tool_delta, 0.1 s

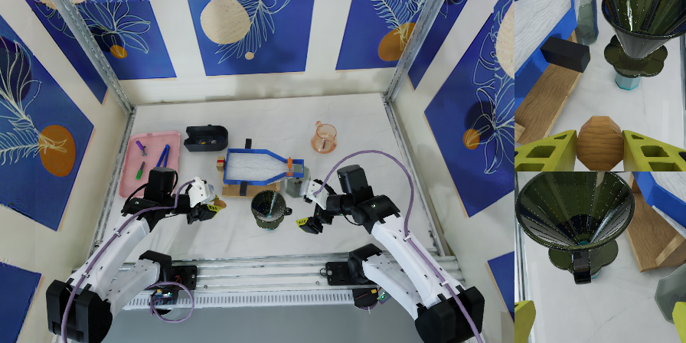R 96 780 344, -76 61 24, 28 -3 96, 92. L -164 779 358, 81 54 23, 27 0 -96, 28. Camera 935, -4 86 52, 100 5 0

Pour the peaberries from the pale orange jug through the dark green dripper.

R487532463479510517501 L500500500500500500489
